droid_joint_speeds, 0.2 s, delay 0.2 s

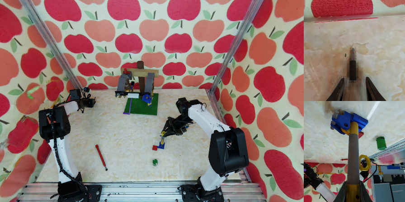R joints 14 99 75 -72 -44 83, 256 -124 143, -22 66 -72, -95 -30 1, 19. L joints 15 137 98 -8 14 15, 589 423 23, 71 -6 -70, -8 -100 0, 36. Camera -59 -56 798, 65 0 -76, 0 -100 0

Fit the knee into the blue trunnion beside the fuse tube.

[0.00, 0.00, 0.00, 0.00, 0.00, 0.00, 1.00, -0.01, 0.09, 0.10, -0.01, -0.01, -0.01, 0.62]
